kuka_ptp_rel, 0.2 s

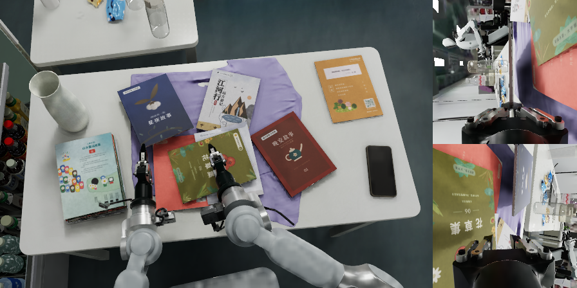R joints -46 64 -15 113 -77 -41 -50, 546 -63 76, 86 11 -51, 50 10 86, 30. L joints 63 -71 -6 -97 75 19 5, 601 130 62, 98 -12 -14, -14 2 -99, 6. Camera 185 -4 1133, 33 -7 -94, -20 -98 0

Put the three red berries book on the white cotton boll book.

R: PTP_REL {A1 -10.19, A2 -4.32, A3 6.51, A4 6.21, A5 0.89, A6 3.43, A7 4.64}
R: GRIP(30.5)
L: PTP_REL {A1 3.22, A2 4.46, A3 -2.64, A4 -9.57, A5 -1.26, A6 -0.05, A7 7.17}
L: GRIP(0.0)
